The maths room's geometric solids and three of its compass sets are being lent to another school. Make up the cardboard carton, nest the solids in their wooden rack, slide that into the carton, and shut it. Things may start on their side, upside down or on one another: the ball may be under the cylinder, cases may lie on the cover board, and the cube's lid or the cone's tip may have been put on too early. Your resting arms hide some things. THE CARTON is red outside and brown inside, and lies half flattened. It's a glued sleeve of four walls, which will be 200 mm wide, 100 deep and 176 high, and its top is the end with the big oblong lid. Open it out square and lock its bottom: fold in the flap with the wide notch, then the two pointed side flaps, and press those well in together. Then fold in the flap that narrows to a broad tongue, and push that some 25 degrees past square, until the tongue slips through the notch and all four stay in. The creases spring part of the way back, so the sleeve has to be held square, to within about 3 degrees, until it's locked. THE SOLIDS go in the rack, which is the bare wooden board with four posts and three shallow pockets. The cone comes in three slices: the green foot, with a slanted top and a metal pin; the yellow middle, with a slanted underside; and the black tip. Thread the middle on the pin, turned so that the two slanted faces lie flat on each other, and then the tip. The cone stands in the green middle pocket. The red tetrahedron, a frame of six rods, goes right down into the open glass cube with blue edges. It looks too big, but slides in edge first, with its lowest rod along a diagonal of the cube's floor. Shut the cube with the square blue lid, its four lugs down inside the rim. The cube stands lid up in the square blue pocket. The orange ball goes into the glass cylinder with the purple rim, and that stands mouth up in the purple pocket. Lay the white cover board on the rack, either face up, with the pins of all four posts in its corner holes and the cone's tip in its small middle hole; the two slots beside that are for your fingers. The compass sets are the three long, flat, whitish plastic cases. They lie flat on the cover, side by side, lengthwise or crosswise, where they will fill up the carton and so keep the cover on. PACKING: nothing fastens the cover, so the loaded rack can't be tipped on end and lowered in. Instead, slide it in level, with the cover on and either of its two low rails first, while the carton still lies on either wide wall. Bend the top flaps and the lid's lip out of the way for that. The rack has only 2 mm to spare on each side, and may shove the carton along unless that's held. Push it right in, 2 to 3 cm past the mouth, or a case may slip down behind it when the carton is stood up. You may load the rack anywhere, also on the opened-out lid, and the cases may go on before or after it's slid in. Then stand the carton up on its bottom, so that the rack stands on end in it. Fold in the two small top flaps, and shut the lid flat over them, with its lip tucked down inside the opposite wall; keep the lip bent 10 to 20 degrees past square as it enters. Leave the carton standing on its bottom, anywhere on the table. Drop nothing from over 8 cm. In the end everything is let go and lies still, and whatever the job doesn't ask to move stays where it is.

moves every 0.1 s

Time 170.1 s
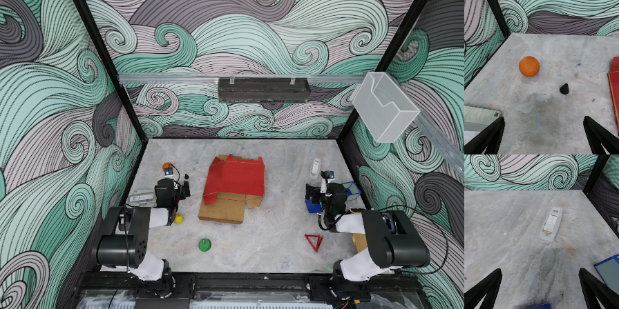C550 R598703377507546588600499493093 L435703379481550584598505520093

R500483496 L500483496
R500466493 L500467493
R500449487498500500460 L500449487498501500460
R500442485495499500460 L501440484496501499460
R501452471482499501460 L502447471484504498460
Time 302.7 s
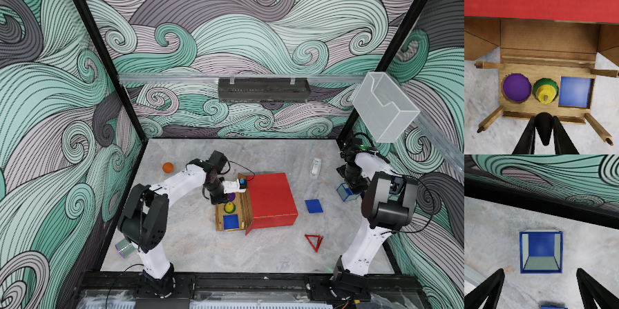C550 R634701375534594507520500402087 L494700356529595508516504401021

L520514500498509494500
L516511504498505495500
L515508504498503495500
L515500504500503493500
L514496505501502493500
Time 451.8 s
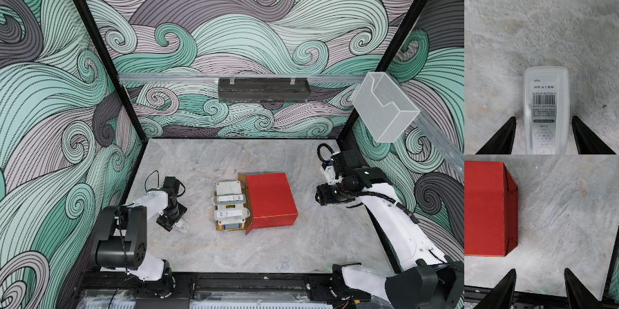C550 R586674346496594533599500512058 L438720342485599509551500586066

hold
hold
hold
hold
hold
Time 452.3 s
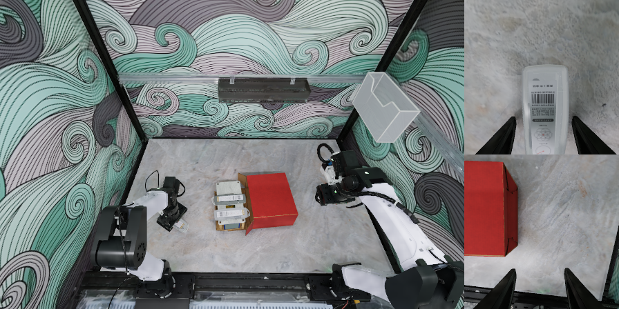C550 R586674346496594533599500512058 L438720342486599509551500586066

hold
R496505504498490496512 L500499500500499500471
R493510509496480493512 L500499500500499501471
R489515514494469489506 L500499500500499501485
R486514518495462488500 L500500500500500501494
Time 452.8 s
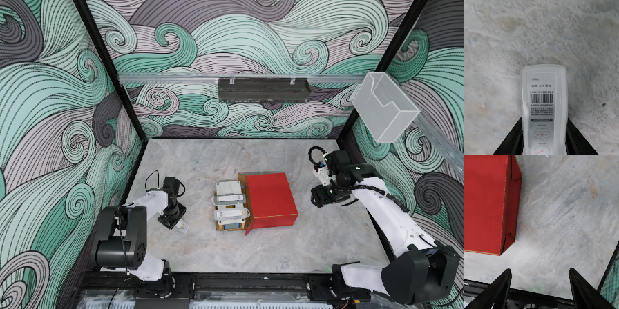C550 R585679347496596526597497525069 L438720342486599509551499586044

R485510521496457488500 L499500500500499501494
R485508523497455488500 L499500500500499501494
R485509522497454488500 L499500500500499501504
R485510521496453488500
R486511519495453489500 L499486503505500500500
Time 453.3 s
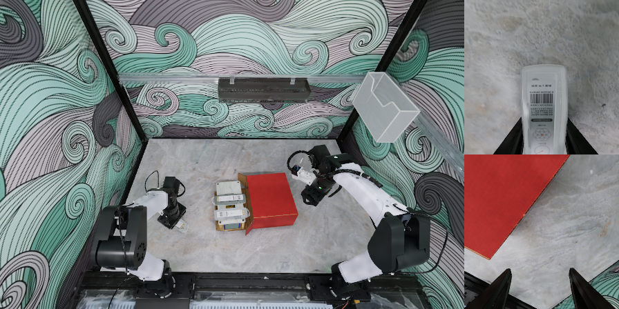C550 R578687355498599514566491574069 L438720342486599509550499586044

R486511519494453490500 L499473506511500500500
R486512516492452491500 L501453510516503500500
R486513514491452491500 L503440513518506500500
R487512511491454492500 L510429513510515501500
R489512508490457493500 L518421514503525503500
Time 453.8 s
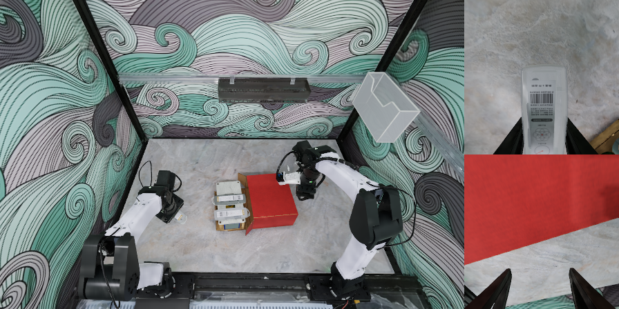C550 R572694363502600506516493598069 L439701347487596526555485582044

R489516503492468495500 L526431514498534504500
R489522499494478496500 L529446509494539505500
R492516495496486497500 L526474502491537505500
R496510495497492498500 L523491499490534504500
R500504496498496499500 L525498503493537504500
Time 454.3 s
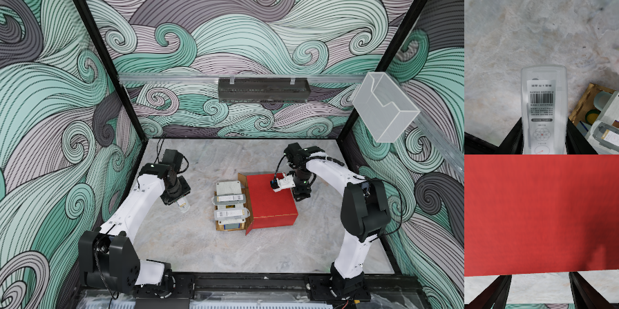C550 R568699365504600503494497600069 L448685353492596526584492554044

R501503496497497499500 L530496510496541503500
R502503495497498499500 L537494517498546503500
R502502494497498498500 L540493521500549503500
R502502494497499499500 L541493521500551503500
R502502494497499499500 L541493520501552502500
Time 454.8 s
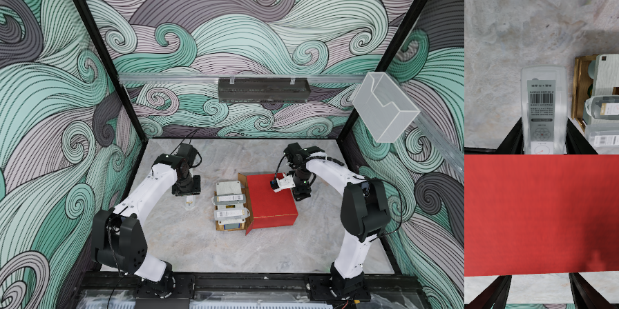C550 R568700365504600503492497600069 L460686357498598522600500510044

R501502495497499499500 L542492520501552502500
R501501496 L542492519502552501500
R501501497 L543493518502552501500
L543493516503553500500
L541493514503549500500
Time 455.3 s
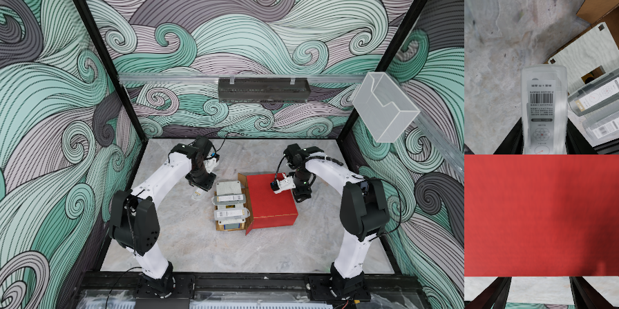C550 R569700363505600500491500600069 L475685365507598519584505447044

L539493512503546499500
L534493510503541499500
L531494508503537498500
L534498509503540498500
L539502510504544498500
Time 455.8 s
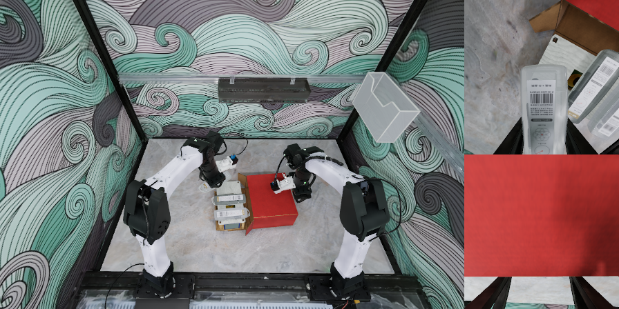C550 R569700363505600500491500600069 L485686369512598516551508414044

L540506510504544497500
L538508508504541497500
L529509506502531496500
L522510506501522496500
L516516504498514496500
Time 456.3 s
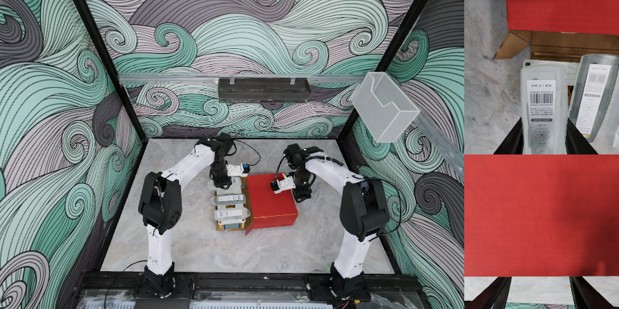C550 R569700363505600500491500600069 L493693371513599509516506401044

L513522503495509497500
L512515503496506496500
L512506503499504495500
L512495504501504494500
L512491504502503494500
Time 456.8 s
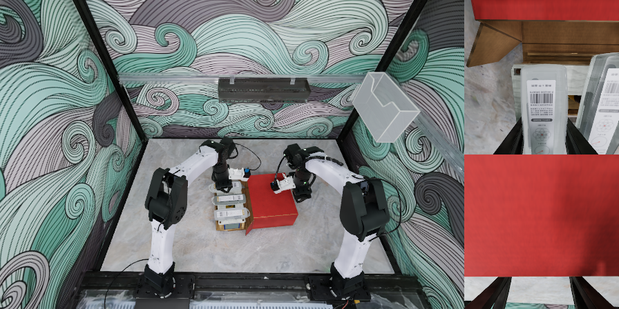C550 R569700363505600500491500600069 L494700371511599503512502401044

L512491503502503494500
L511492502502503494500
L509494501501503495500
L507494501501502496500
L505495502501501497500
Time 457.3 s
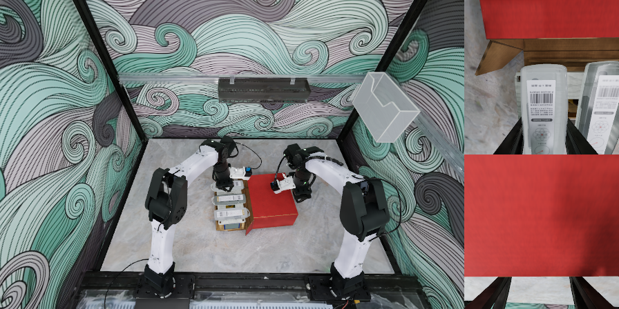C550 R569700363505600500491500600069 L496698372516599504510502401044

L503496501
L501497501
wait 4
L498502499500500501500
L497504499500500502500
L497507499499500503500
L497509498498500503500
L497510498498500503500
L497511499498500503500
L497511498498500503500
L497511499498500503500
L497511499498500503500
L496511499498500503500
L496510499498500503500
L497510499498500503500
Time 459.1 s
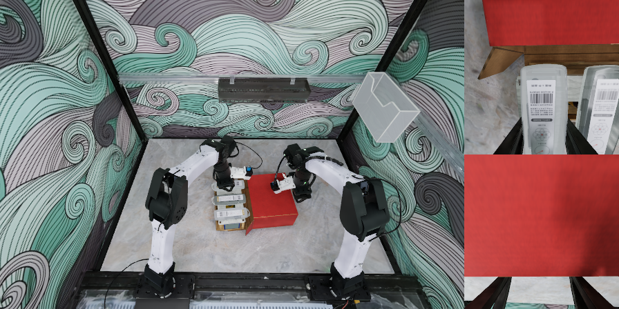C550 R569700363505600500491500600069 L497699372517599503510502400044

L497509499498500503500
L497506499
L498502499
hold
hold
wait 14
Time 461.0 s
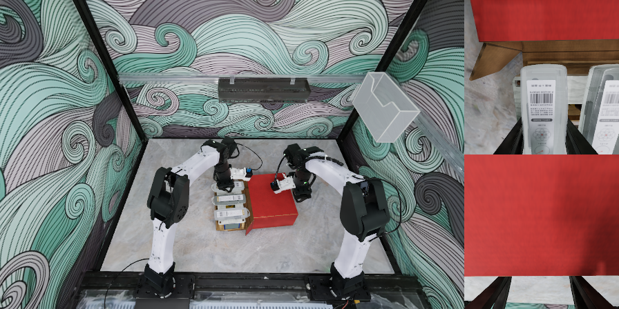C550 R569700363505600500491500600069 L497700372515599502509501400044

L499500499500500500514
L499500499500500500514
L500500499500500500510
hold
hold
hold
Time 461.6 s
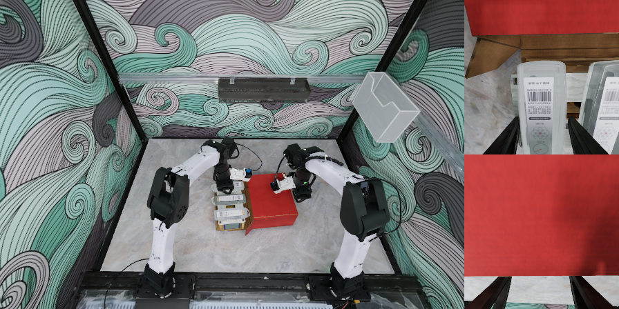C550 R569700363505600500491500600069 L496701371513599502509501400057

L502499501
L502498501
L502484502504500497500
L502470502507500495500
L502448502511500493500
L502429501514500491500
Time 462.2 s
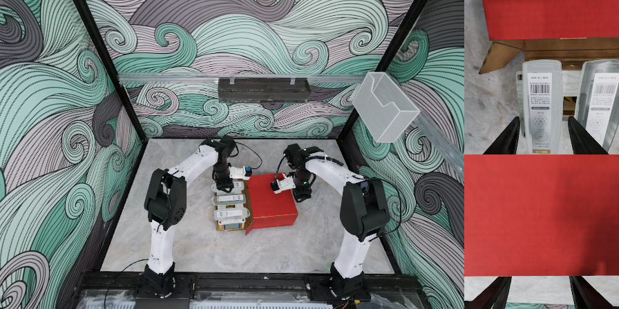C550 R569700363505600500491500600069 L496695371516599506509505401057

L501415500511500493500
L502408500508500495500
L497427496499495494500
L490455486490491494500
L482490478477485492460
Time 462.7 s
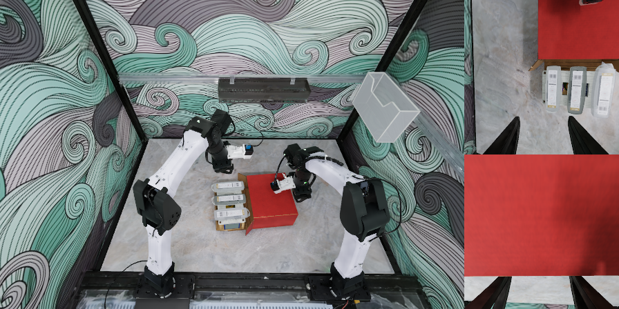C550 R569700363505600500491500600069 L496664372526595518513515402048

L479506478471479488460
L478506479468472483462
L480502477468469479482
L483498475467467477500
L485492474469466475500
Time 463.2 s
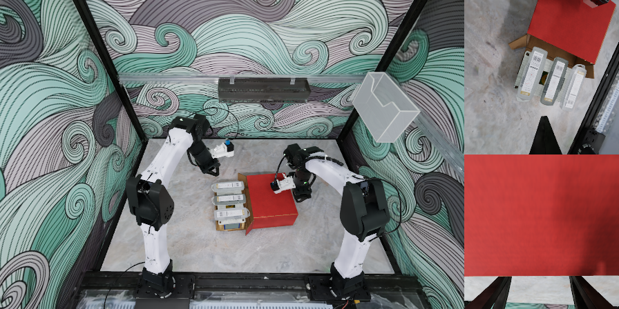C550 R569700363505600500491500600069 L485670366540591492546473415000

L487484474471465473500
L489480475472464473500
L490480478473465472500
L491481481473465472500
L490482483473465471500
